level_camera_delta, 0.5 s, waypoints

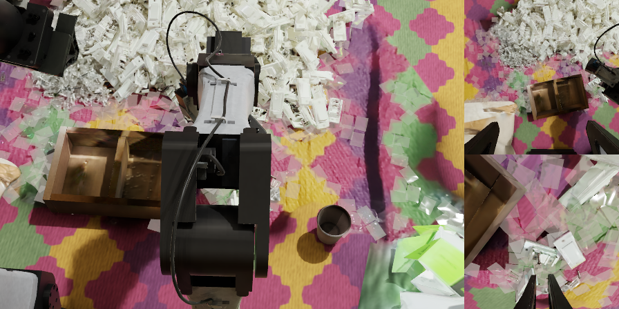R -8 812 418, -1 100 4, 79 -2 62, 14. L -235 551 443, 13 89 44, 96 -1 -27, 92. Camera 870, 0 88 47, 100 0 0

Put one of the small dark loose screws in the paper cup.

R498512501499493498499
